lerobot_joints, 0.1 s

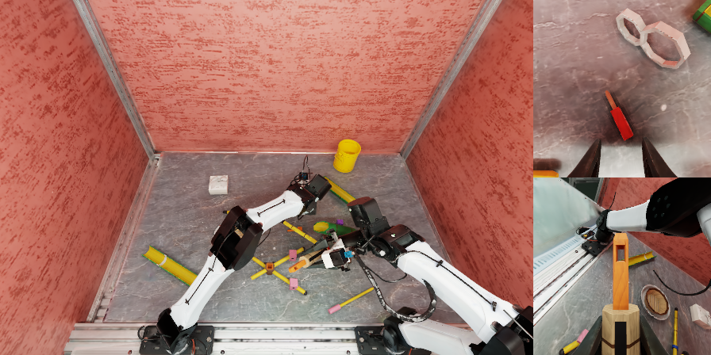R joints 28 65 48 -35 -64 -79, 151 -53 225, -19 92 -35, 82 34 45, 28. L joints -47 142 121 -44 -21 -38, 437 -72 39, 53 -3 -85, -7 -100 -1, 37. Camera -116 61 883, 63 -1 -77, 0 -100 1
{"right_j1.pos": 28.1, "right_j2.pos": 64.7, "right_j3.pos": 47.7, "right_j4.pos": -35.1, "right_j5.pos": -64.4, "right_j6.pos": -78.6, "right_grip.pos": 29, "left_j1.pos": -47.0, "left_j2.pos": 142.2, "left_j3.pos": 121.0, "left_j4.pos": -44.3, "left_j5.pos": -21.2, "left_j6.pos": -38.3, "left_grip.pos": 40}

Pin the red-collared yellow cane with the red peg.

{"right_j1.pos": 28.1, "right_j2.pos": 64.7, "right_j3.pos": 47.7, "right_j4.pos": -35.1, "right_j5.pos": -64.4, "right_j6.pos": -78.6, "right_grip.pos": 0, "left_j1.pos": -46.0, "left_j2.pos": 144.1, "left_j3.pos": 122.4, "left_j4.pos": -42.8, "left_j5.pos": -20.3, "left_j6.pos": -37.1, "left_grip.pos": 40}
